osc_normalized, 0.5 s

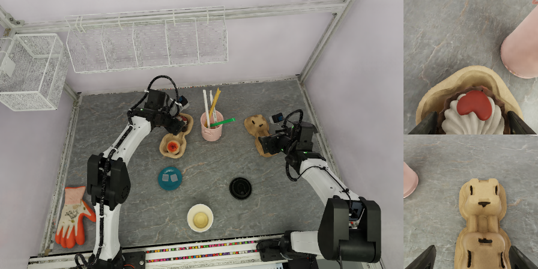R 407 -306 99, 70 24 -67, 29 -96 -4, 77. L 522 54 72, 31 -50 -81, -81 -59 6, 73. Camera 54 -17 895, 43 -2 -90, -9 -100 -2

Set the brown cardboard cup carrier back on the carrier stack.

[0.167, 0.022, 0.002, 0.040, 0.127, -0.527, -0.71, -0.064, 0.081, 0.290, 0.008, -0.001, 0.001, -0.59]
